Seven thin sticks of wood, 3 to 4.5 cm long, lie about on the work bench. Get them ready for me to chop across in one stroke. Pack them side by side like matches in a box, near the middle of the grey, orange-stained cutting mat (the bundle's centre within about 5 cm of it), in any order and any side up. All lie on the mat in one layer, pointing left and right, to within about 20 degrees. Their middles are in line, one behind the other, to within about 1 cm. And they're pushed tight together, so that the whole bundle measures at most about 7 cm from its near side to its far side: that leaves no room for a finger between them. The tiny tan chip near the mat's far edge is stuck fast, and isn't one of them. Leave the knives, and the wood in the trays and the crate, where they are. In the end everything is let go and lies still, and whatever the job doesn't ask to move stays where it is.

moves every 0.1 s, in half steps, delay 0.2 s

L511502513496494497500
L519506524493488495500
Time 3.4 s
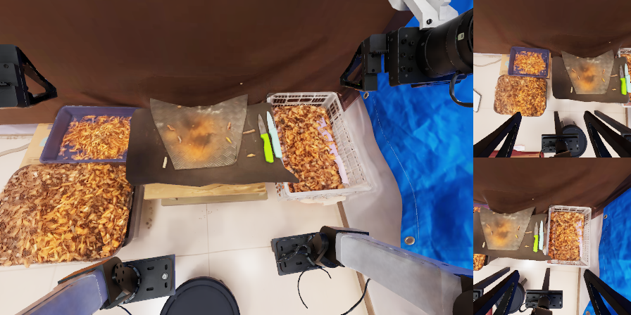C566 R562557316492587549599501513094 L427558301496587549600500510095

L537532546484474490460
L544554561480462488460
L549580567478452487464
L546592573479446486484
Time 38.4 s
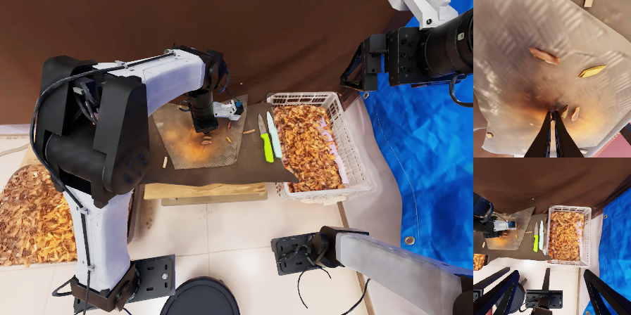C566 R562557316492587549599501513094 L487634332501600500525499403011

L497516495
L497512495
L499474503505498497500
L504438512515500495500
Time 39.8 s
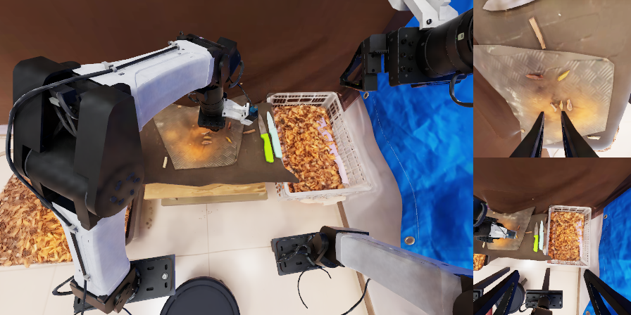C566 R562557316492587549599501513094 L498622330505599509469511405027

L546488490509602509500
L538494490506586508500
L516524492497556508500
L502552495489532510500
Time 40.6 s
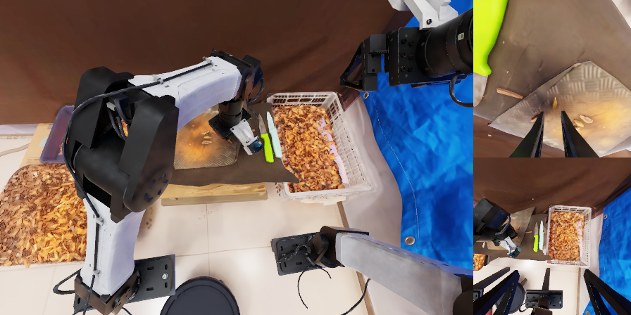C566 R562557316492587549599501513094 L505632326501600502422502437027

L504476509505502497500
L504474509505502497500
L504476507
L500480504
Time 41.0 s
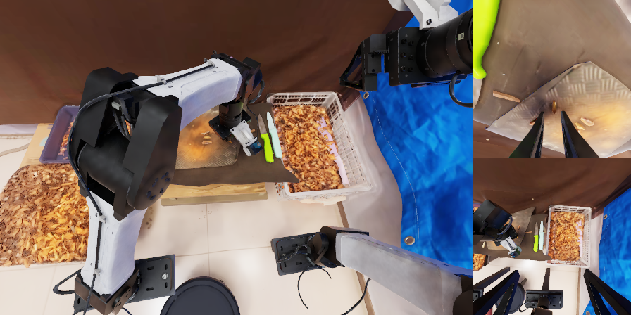C566 R562557316492587549599501513094 L506631327502600503422503438027

L498484501
L498486501
L499486503
L499486503
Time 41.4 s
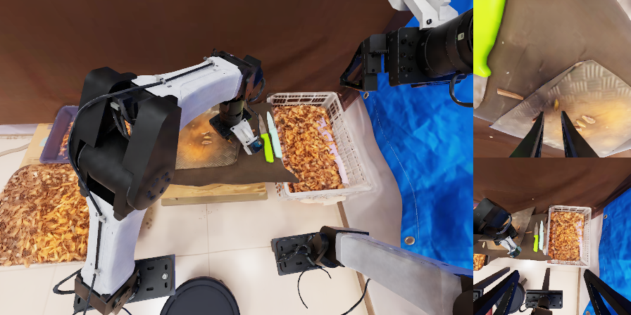C566 R562557316492587549599501513094 L506630327502600503421503438027

L501488502
L499492503
hold
hold
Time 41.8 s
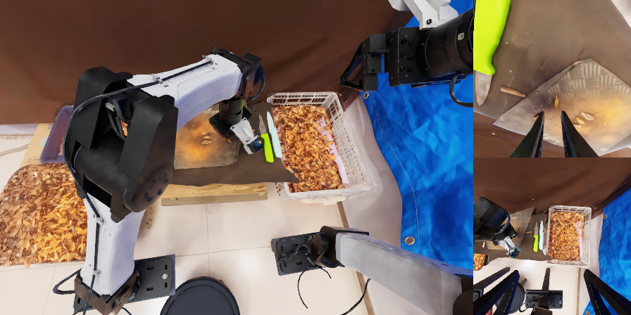C566 R562557316492587549599501513094 L506628327503600504421505438027

L500504500
L500504500
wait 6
L498522496495500503500
L496540493491500504500
L495550489487500506500
L493558486486500507500
L493556486486500507500
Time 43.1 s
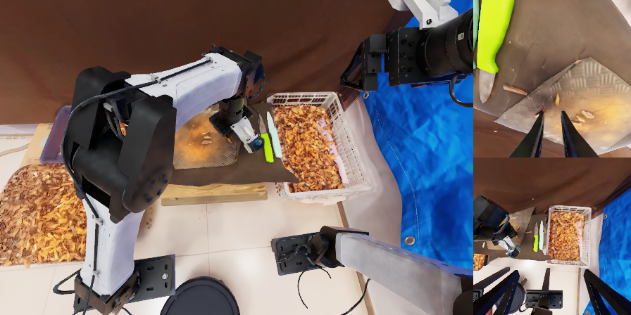C566 R562557316492587549599501513094 L506629327503600504421504438027

L493548486487500506500
L494542487489500505500
L494540487489500505500
L495536489491500504500
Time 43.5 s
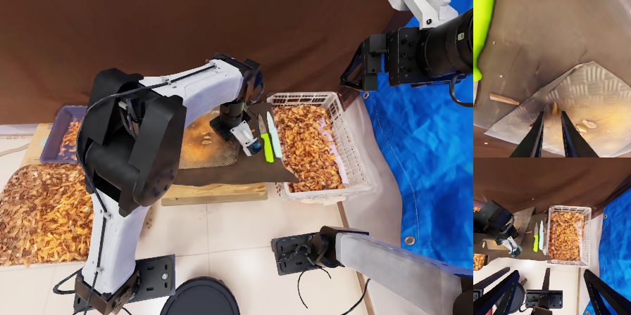C566 R562557316492587549599501513094 L505633326500600500421500438027

L496532488491500504500
L497528490493500504500
L496528491493500504500
L496528491493500504500
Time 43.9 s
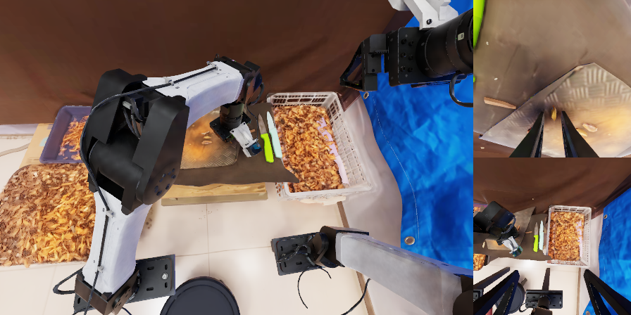C566 R562557316492587549599501513094 L505634326500600500421500438027

L496528491493500504500
L496524491493500504478
L496520493495500503478
L496520491495500503490
L496520491
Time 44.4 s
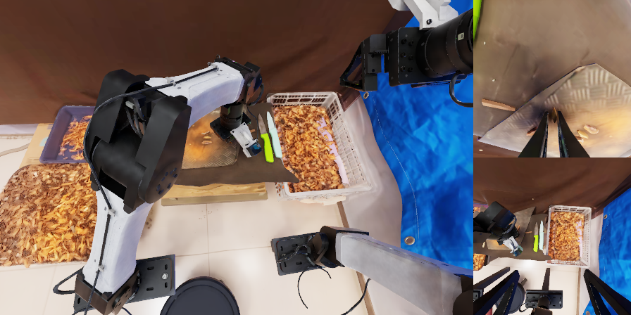C566 R562557316492587549599501513094 L505635326500600499421499438006

L496520491
L496518491
L500476500505500497500
L506436508513500491500
L508406512521500487500
L511378517528500484500
L499378525525480483500
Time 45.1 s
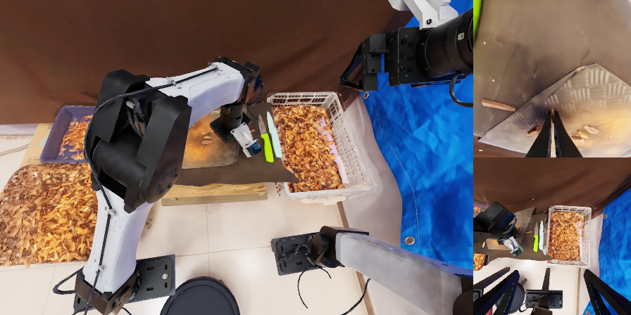C566 R562557316492587549599501513094 L505635326500600499421499438006

L485394532523460484500
L458426537513424487500
L433446545508394485500
L418452550506374486500
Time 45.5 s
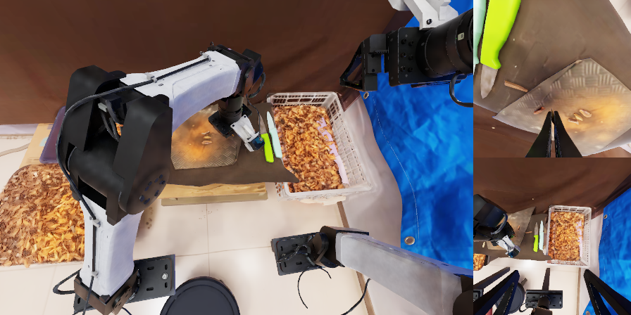C566 R562557316492587549599501513094 L504626328503600505430506429006

L416454551505366484500
L436458541506382486500
L453464535507402487500
L476496519502436495500
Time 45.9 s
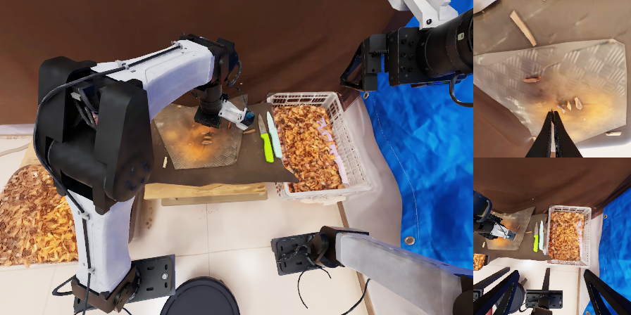C566 R562557316492587549599501513094 L490626335503600505483506402006

L490530507494462501500
L498528505496478500500
L500508509500488500500
L502474517509492496500
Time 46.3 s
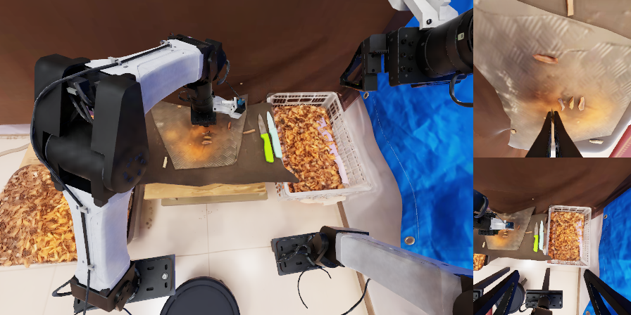C566 R562557316492587549599501513094 L487633335500600499508499400006

L502470517509494496500
L502470517509494496500
L502470517509494496500
L504470516509496496500
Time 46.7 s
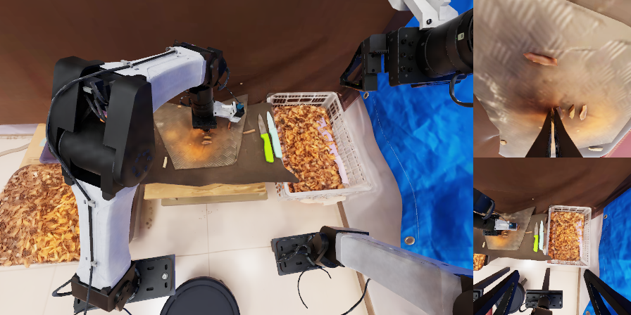C566 R562557316492587549599501513094 L487634335500600499510499400006

L503472514509498496500
L504474512507498496500
L503476510507500496500
L504476507507500496500
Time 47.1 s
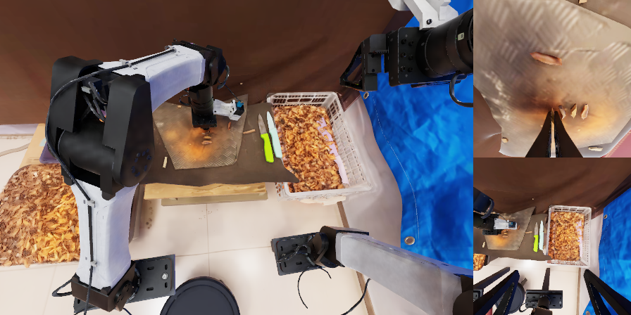C566 R562557316492587549599501513094 L486633336501600500511500401006

L503480505
L502488504
hold
L501508497
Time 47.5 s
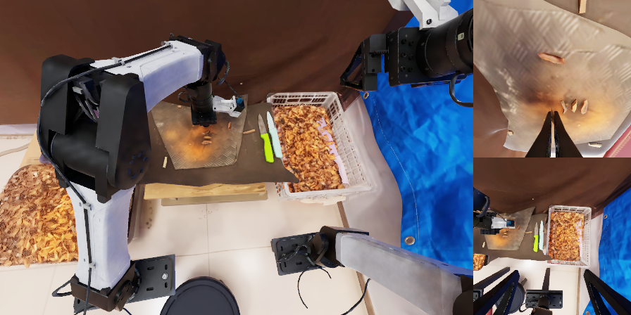C566 R562557316492587549599501513094 L487629337502600503511503401006

L500508496
L498508496
L498508496
L498508496
L498508496
L498508496
L498506496
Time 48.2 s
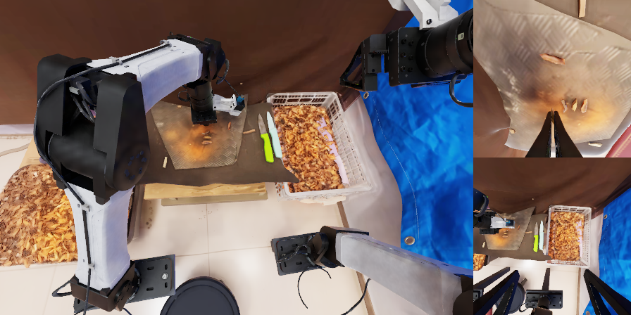C566 R562557316492587549599501513094 L487629337502600504511503401006

L499506498
L499504498
hold
hold
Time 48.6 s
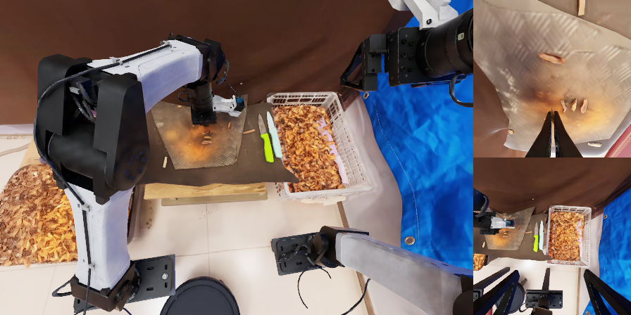C566 R562557316492587549599501513094 L487630336502600503511502401006

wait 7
L500518496495500503500
L499534494491500504500
L498540492489500505500
L498542492489500505500
L498526496495500503500
L500514500
L500512500
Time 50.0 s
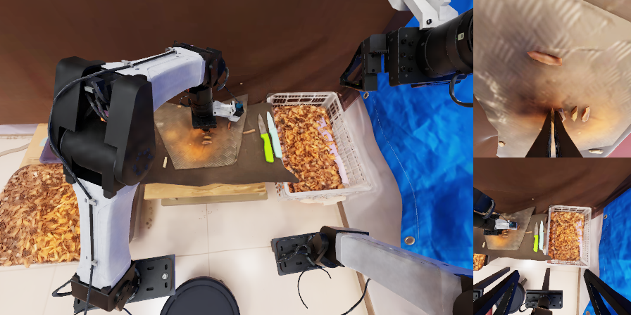C566 R562557316492587549599501513094 L486635335501600499511499401006

L499512498
L501512497
L499512498
L499512498496500502505
L499512498496500502505
L499510498
L499510503
L501510502
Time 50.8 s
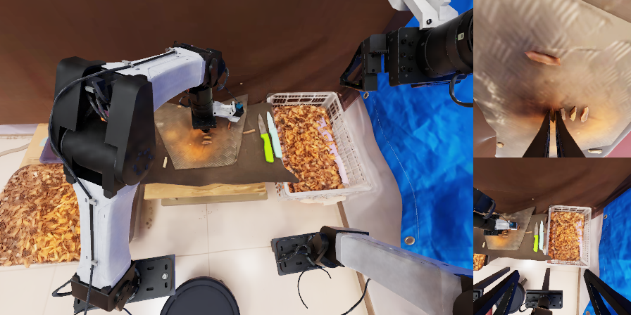C566 R562557316492587549599501513094 L486635335501600498511498401010

L499510503
L503474510508500498500
L505436520518500495500
L507412523525500492500
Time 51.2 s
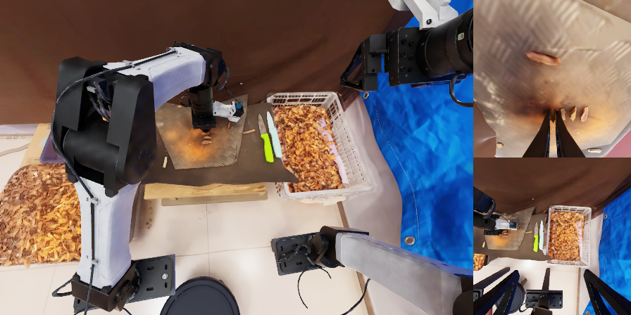C566 R562557316492587549599501513094 L486635335501600497512497401010

L509386527531500491500
L508380525531500491500
L505384520530500492500
L492402502522484491500
L479414486515468490500
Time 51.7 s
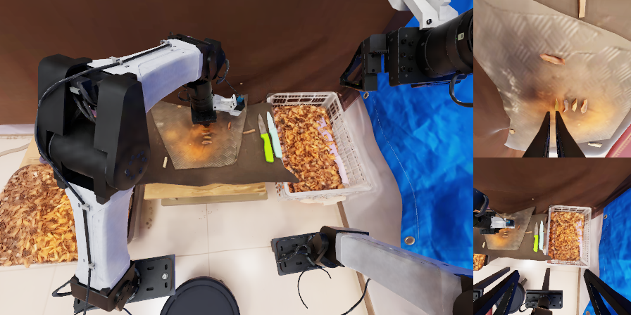C566 R562557316492587549599501513094 L487627338504600506512506401010

L456424462513438487509
L440426452516414483509
L432432445517396480505
L436434454520388477500
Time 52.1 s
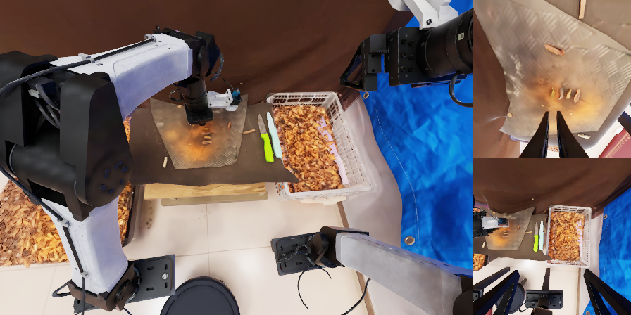C566 R562557316492587549599501513094 L479623329504600507539505408018

L439442459521386476500
L438450457520384477500
L439456454520384477500
L439460454520384477500
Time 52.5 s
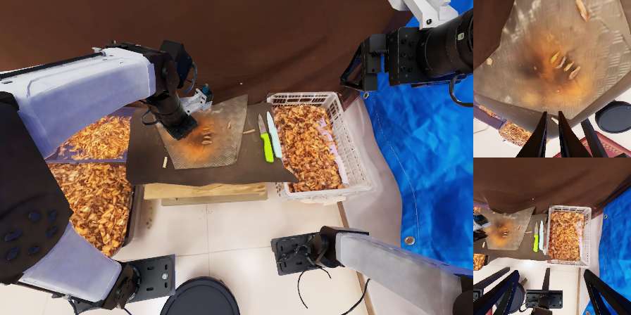C566 R562557316492587549599501513094 L469621320504599511577504436018

L449468465519400479500
L459476476519416484500
L479522486503446492500
L490564485484468499500
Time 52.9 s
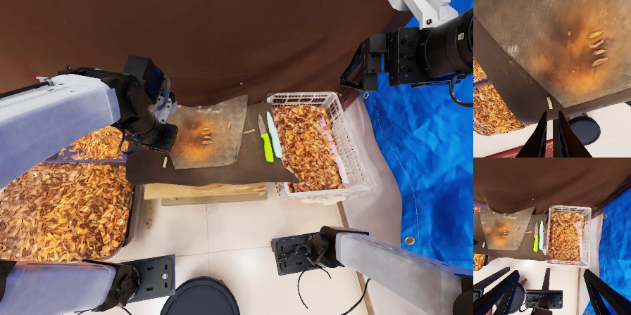C566 R562557316492587549599501513094 L459622310503599515599499486018

L496552493485482501500
L496526497494490501500
L499486507506494499500
L500472513513496498500
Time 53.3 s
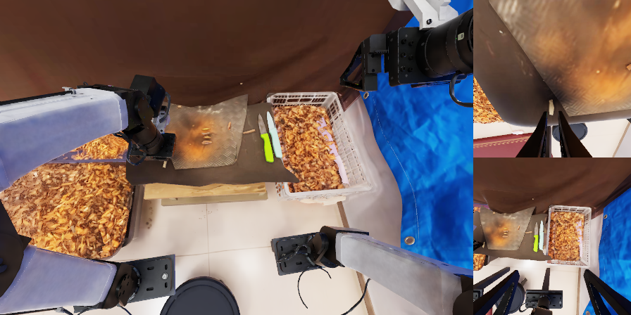C566 R562557316492587549599501513094 L458632307501600504600499494018

L499472512511496499500
L498472510511496499500
L500472509511496499500
L499476507509498500500
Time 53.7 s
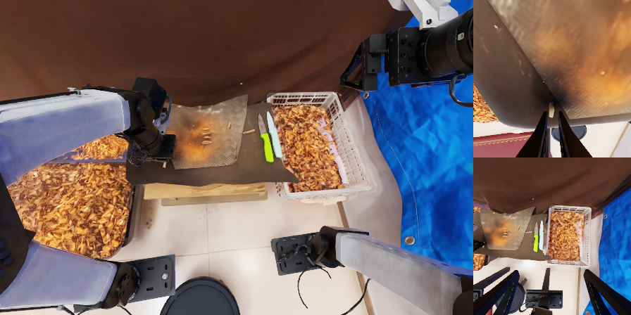C566 R562557316492587549599501513094 L458631308502600506600498496018

L499488503
hold
hold
hold
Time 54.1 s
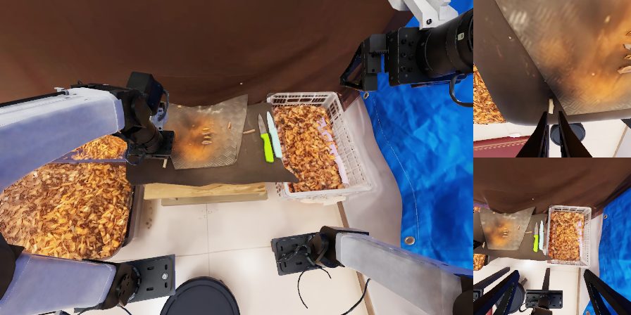C566 R562557316492587549599501513094 L458628309502600509600498496018

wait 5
L499522494491502500500
L496540488483502502500
L496548487481502503500
L495546485481502503500
L497530490487502502500
L496524493489502501500
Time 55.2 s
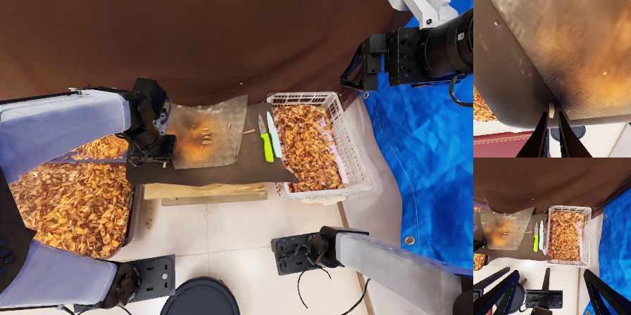C566 R562557316492587549599501513094 L458635307501600501600499497018

L497522495491502500500
L496522493491502500500
L497520495491502500500
L497520495492502502500
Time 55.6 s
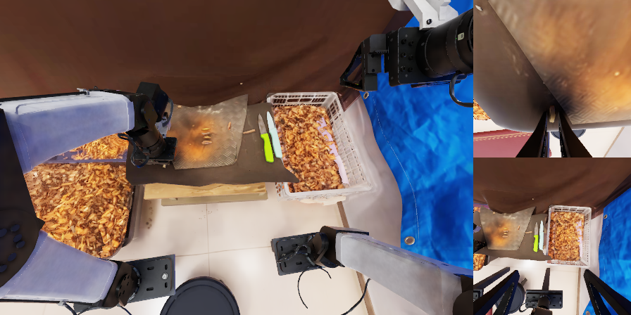C566 R562557316492587549599501513094 L458635306501600499600499497018

L496520493492502502500
L496520493492502502500
L497520495491502500500
L496520493491502500500
L497520495494502501487
L497520495494502501487
L501520493495502498494
L504520494495502498500
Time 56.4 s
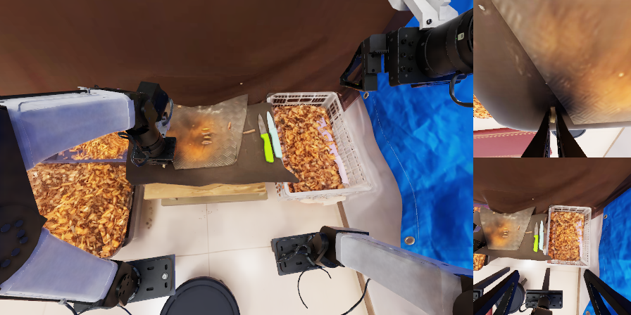C566 R562557316492587549599501513094 L457636306499600499600500497008

L504520494495502498500
L504520494495502498500
L504478509510502497500
L508436525527502495500
L509406531538502492500
L508378538547502492500
L520402544536520495500
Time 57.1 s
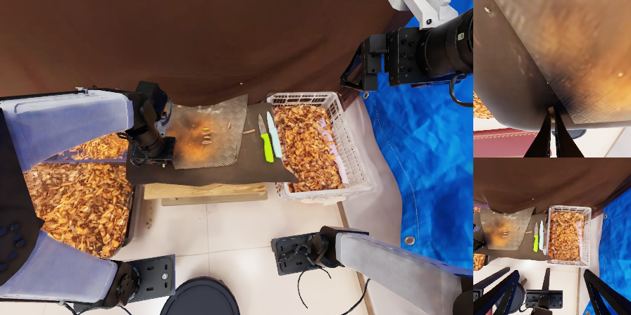C566 R562557316492587549599501513094 L457629308501600508600499497008

L529442544520536499500
L549472558507564505500
L566482570503588510500
L577484578502604513500
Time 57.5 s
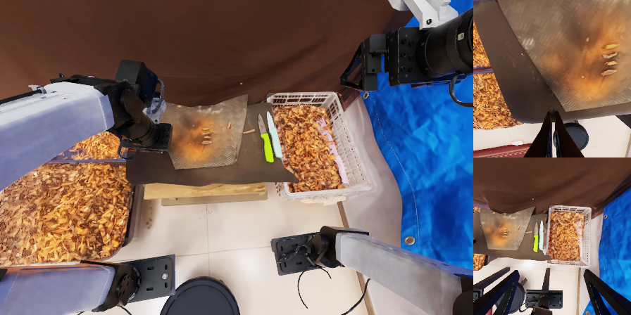C566 R562557316492587549599501513094 L459621314503598518599500486008

L579484577501610515500
L577484573501614515500
L576486571499616516500
L574488568497616517500
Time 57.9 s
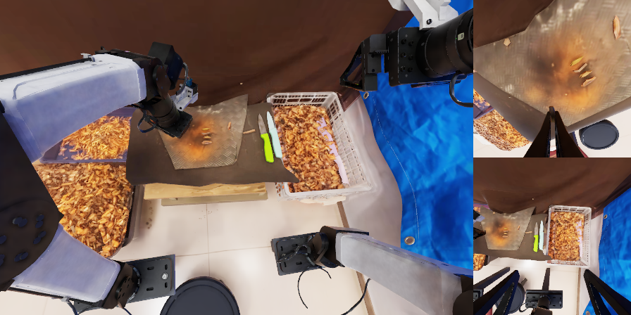C566 R562557316492587549599501513094 L473622330505599515575506434008

L573490566497618517500
L561492550496602515500
L547494532496586513500
L523524502487556511500
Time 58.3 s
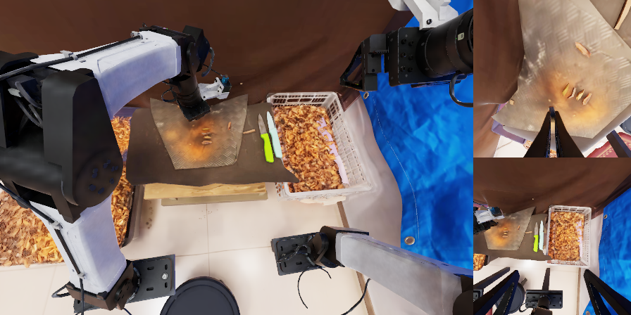C566 R562557316492587549599501513094 L483623341505599513537510407008

L508554485480534510500
L501548479482520509500
L503524487489512505500
L508492498498508501500
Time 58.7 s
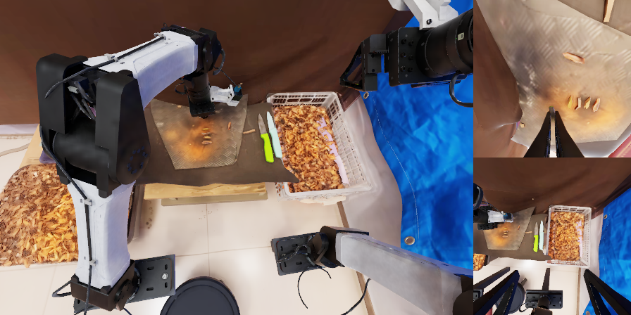C566 R562557316492587549599501513094 L485631341502600504516503401008

L509476504504506500500
L511476504504506498500
L509478504504506498500
L508478503
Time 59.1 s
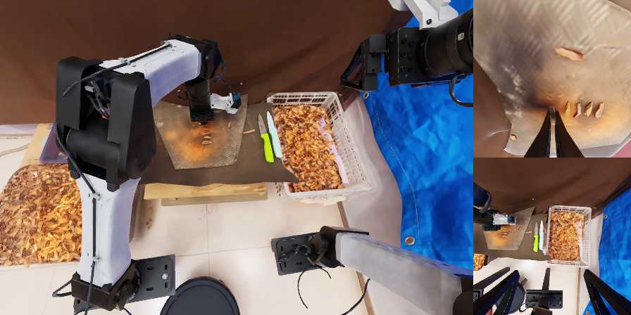C566 R562557316492587549599501513094 L485633341501600501514501401008

L507484501
L504488498
L503488501
L501488502
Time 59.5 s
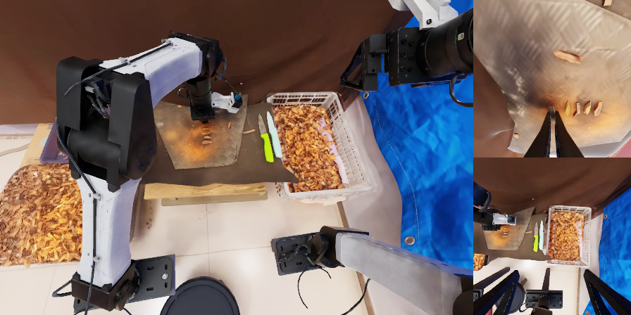C566 R562557316492587549599501513094 L486632341501600502512502401008

L502488504
L502490504
L502490504
L502490504
L502492504
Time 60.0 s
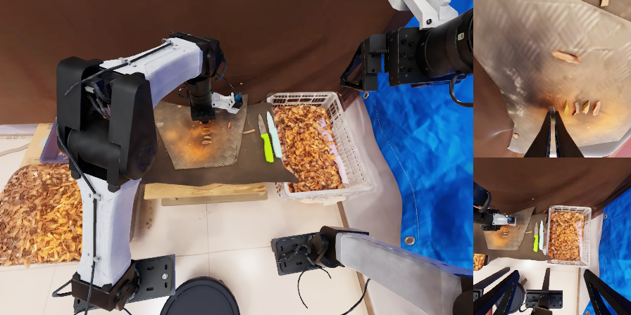C566 R562557316492587549599501513094 L486631341501600502511502401008

L501496502
hold
hold
hold
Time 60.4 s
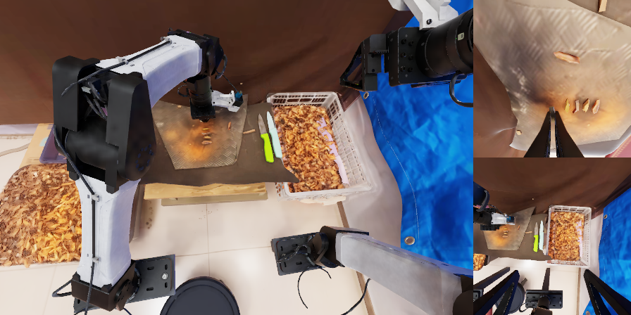C566 R562557316492587549599501513094 L486630341502600503511503401008

L499518494496498502500
L498532487493498504500
L497540486491498504500
L496548484488500504500
L496548484487500504500
L495550482487500504500
L496550484487498506500
L496550484489498505500
L496550484487498504500
L496550484487500504500
L496550484487500506505
L496550484489500505505
L496542487491498504500
L496526491495498503500
L497516490495498503500
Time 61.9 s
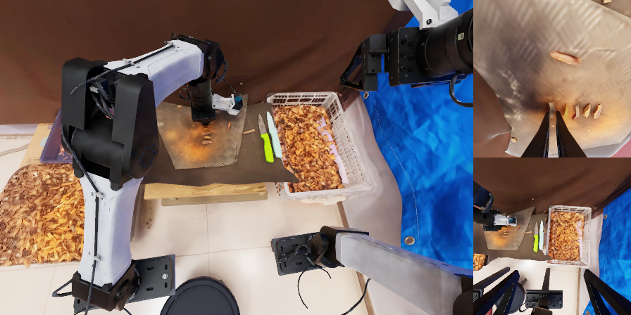C566 R562557316492587549599501513094 L486635340501600500511500401011

L496512493
L500476500504498498500
L503438510513500496500
L504412513520500495500
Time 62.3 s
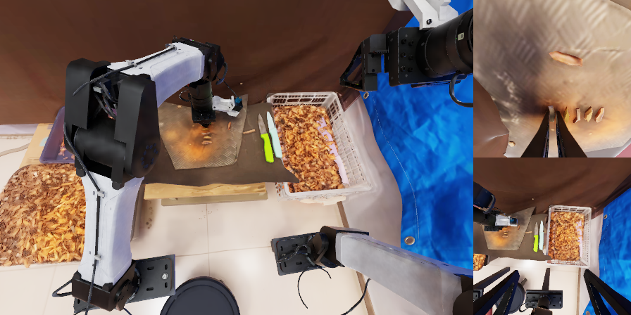C566 R562557316492587549599501513094 L486635340501600500512500401011

L506388517525500492500
L505382520527500491500
L505388520527500491500
L504406500521500494500
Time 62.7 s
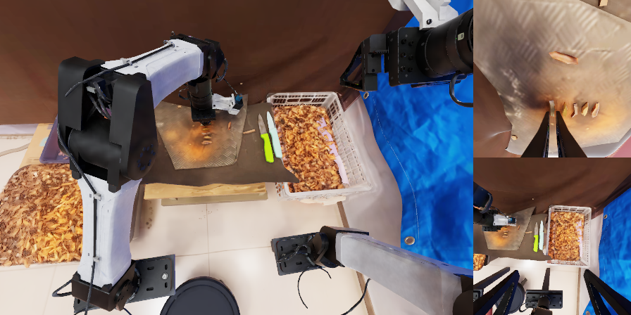C566 R562557316492587549599501513094 L486627341503600505512505401011

L505420479517500494500
L508438467515500495540
L512448467519500493540
L512470487517498494540
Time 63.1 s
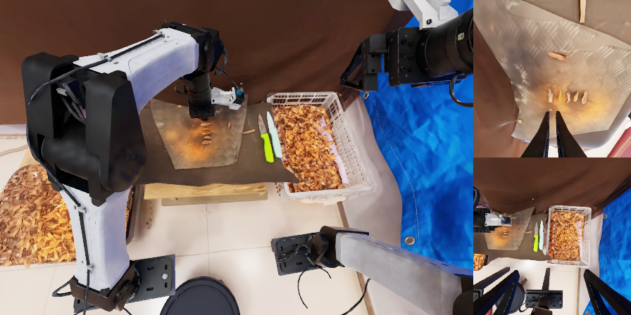C566 R562557316492587549599501513094 L486623336503600505511505401031

L508484507513498496540
L505490524512498496533
L502496521508498498514
L502502517
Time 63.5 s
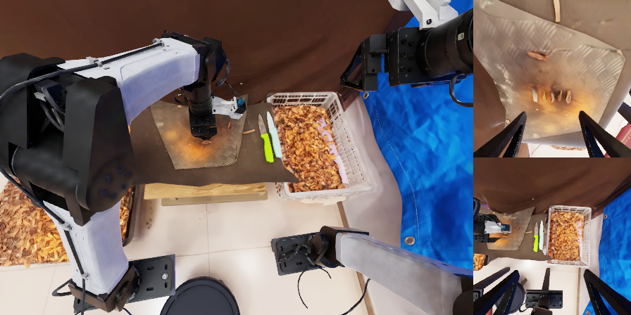C566 R562557316492587549599501513094 L487624331503600505511505401091

L501506515504498498500
L501504515504498498500
L500504513
L500502513504500498500
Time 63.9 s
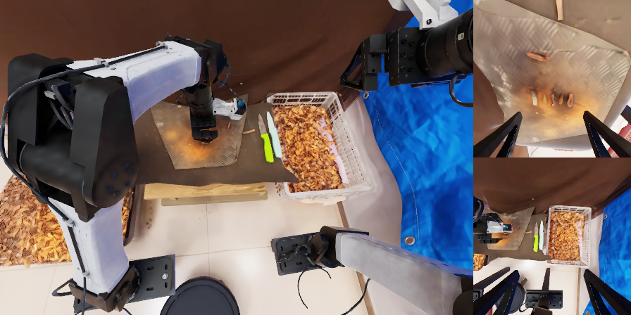C566 R562557316492587549599501513094 L487627331502600503511503401093

L500500513504500498500
L500496513
L501490515505500497500
L502484517508500498500
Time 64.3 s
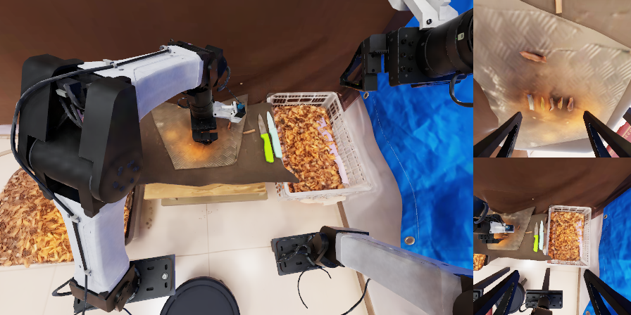C566 R562557316492587549599501513094 L487630331501600501511501401093

L502482517508500498500
L502482517508500498500
L502482517508500498500
L502482517508500498500
L502482517508500498500
L501484515507500496500
L501488511
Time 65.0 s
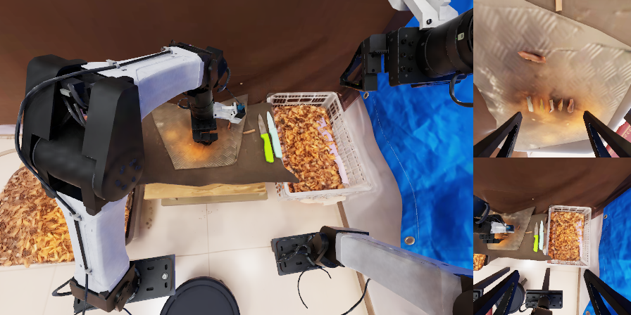C566 R562557316492587549599501513094 L487630331502600502511502401093

L500490504
L499490503
L501490502
L500490500
